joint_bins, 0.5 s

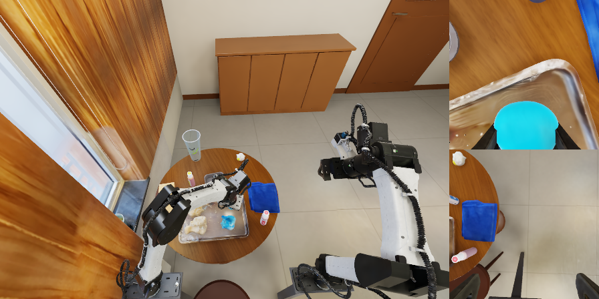R joints -12 77 97 -84 -7 -12, 272 -351 311, 46 2 -89, 3 -100 -1, 94. L joints -48 118 82 -41 -7 -26, 306 1 30, 24 -9 -97, -36 -93 0, 45. Camera -100 26 871, 66 0 -75, -3 -100 -3

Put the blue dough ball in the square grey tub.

128 128 128 128 128 128 255 132 119 148 100 129 133 118
